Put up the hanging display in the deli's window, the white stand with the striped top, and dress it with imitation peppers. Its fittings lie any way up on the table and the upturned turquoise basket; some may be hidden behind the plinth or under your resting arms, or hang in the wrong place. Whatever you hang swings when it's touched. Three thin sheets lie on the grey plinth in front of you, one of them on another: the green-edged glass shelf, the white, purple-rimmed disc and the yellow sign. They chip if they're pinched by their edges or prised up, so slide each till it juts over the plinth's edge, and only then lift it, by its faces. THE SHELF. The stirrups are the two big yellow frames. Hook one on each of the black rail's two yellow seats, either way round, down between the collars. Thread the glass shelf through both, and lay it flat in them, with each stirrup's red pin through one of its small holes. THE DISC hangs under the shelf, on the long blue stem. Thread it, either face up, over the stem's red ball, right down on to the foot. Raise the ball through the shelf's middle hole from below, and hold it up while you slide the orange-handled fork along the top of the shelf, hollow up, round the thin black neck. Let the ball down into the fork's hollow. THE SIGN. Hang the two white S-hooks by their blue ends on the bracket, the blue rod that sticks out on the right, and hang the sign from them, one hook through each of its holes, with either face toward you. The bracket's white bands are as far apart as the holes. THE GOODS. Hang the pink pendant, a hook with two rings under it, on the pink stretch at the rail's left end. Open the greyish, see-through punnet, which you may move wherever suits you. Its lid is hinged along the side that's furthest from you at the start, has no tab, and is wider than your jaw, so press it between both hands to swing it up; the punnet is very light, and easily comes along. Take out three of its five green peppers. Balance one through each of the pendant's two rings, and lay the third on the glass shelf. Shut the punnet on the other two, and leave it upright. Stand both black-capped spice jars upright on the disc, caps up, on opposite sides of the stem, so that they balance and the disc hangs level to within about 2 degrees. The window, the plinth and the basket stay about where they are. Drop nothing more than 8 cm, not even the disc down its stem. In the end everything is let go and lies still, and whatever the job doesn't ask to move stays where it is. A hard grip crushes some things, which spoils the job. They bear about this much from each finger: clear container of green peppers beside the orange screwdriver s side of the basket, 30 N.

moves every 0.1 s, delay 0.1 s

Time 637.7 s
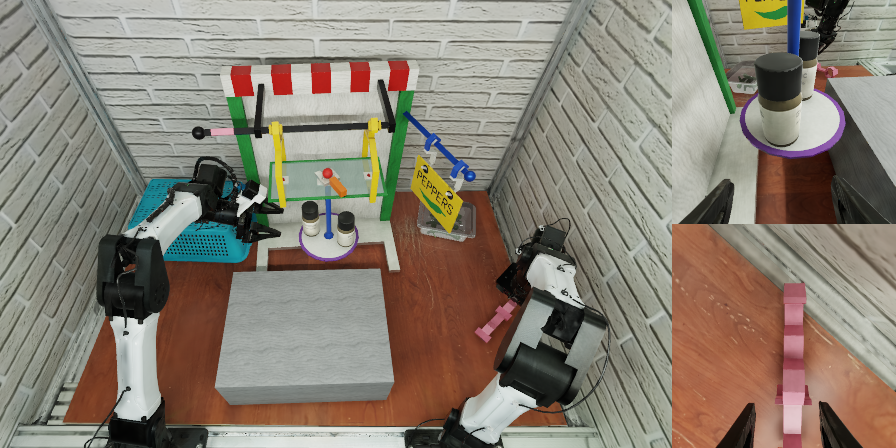C551 R611708357521595521568501427044 L469681393597524502501501400067

R501504495495502501500
R500504495495502501500
R500503496497501501500
R499501498
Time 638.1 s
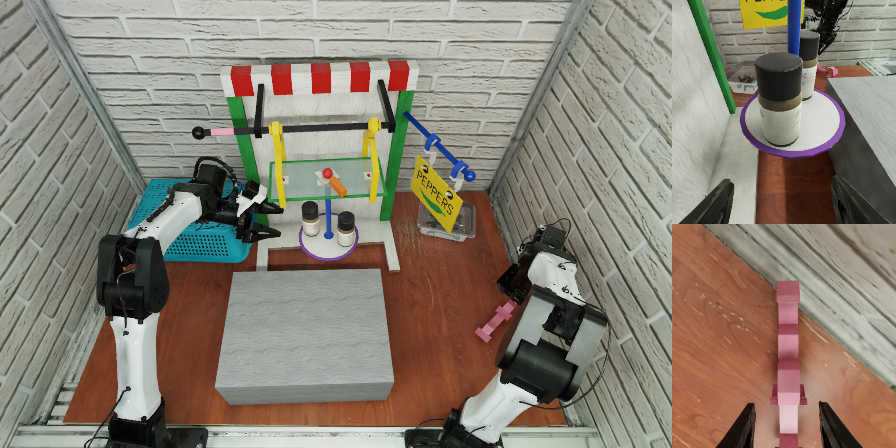C551 R611709356521596518567499426044 L469681393597524502501501400067

hold
hold
hold
hold
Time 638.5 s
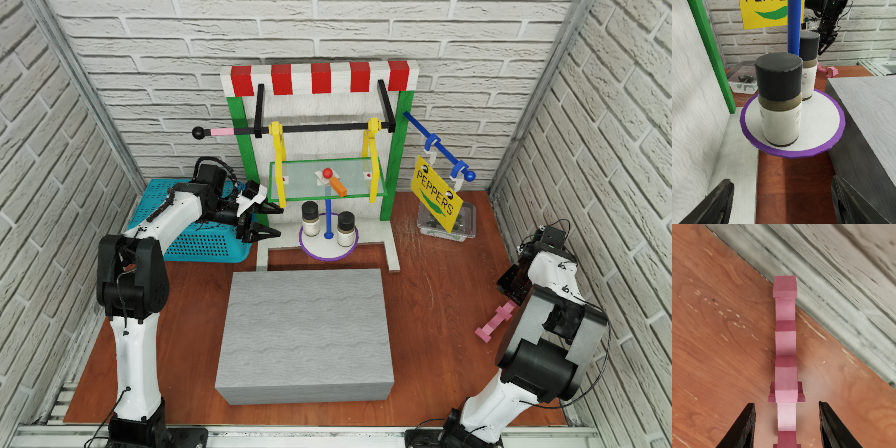C551 R611709355520597516567499426044 L469681393597524502501501400067

R502507502
R503513503
R503512503
R503514503
R503514502
R502516501
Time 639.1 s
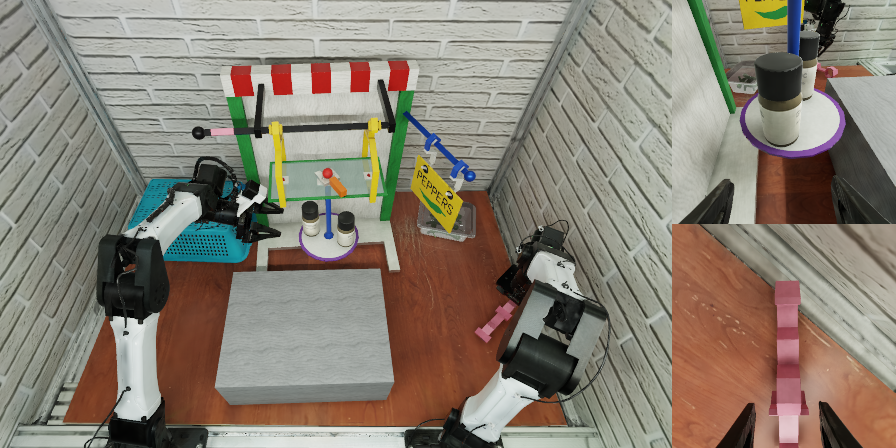C551 R612711357520596517567499426044 L469681393597524502501501400067

R501515499
R501513498
R501512499
R501514499
